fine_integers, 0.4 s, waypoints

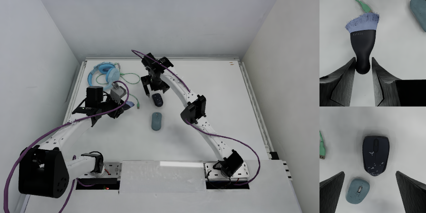R 413 37 81, 23 16 -96, 36 -93 -6, 87. L 289 218 113, 57 -47 -67, -65 -76 -1, 25. Camera -110 13 856, 49 0 -87, 0 -100 0
41318,3654,8131,-29554,-5357,-3897,8750,28865,21840,11295,24881,-9179,11061,2523

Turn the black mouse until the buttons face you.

40677,2599,4067,-30322,-5937,-3032,8756,26858,22538,11129,25668,-6967,12276,0
